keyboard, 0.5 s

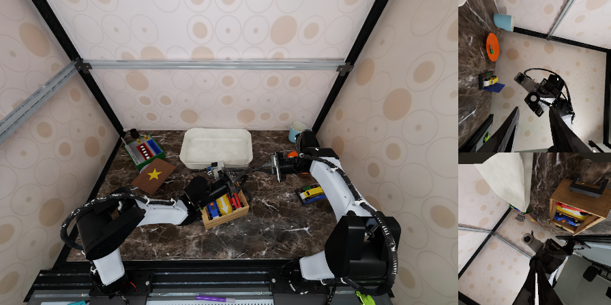R 115 563 385, -84 50 22, 11 55 -83, 4. L 63 569 369, 85 -10 52, -17 -98 9, 43. Camera 795, 1 77 64, 100 -1 0

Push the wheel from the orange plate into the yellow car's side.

R> x4 L> d15 r2 w7 x7
